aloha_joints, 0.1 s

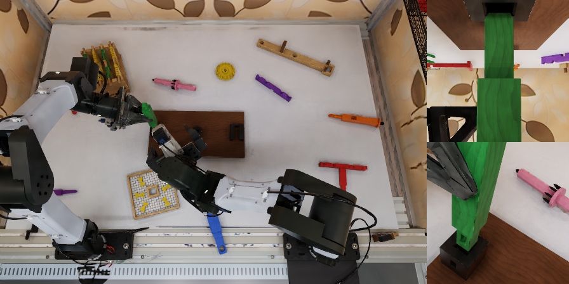R joints 68 111 55 26 38 8, 276 101 106, 83 40 -39, 50 -84 19, 103. L joints -1 107 73 -57 59 -90, 332 159 134, -1 -86 -52, 100 -2 0, 20. Camera 7 -18 856, 33 0 -94, 0 -100 0
[-0.012, 1.869, 1.280, -0.988, 1.026, -1.563, 0.19, 1.185, 1.931, 0.963, 0.445, 0.659, 0.131, 1.00]

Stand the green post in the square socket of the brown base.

[-0.010, 1.871, 1.276, -0.983, 1.022, -1.560, 0.00, 1.185, 1.931, 0.963, 0.445, 0.659, 0.131, 1.00]
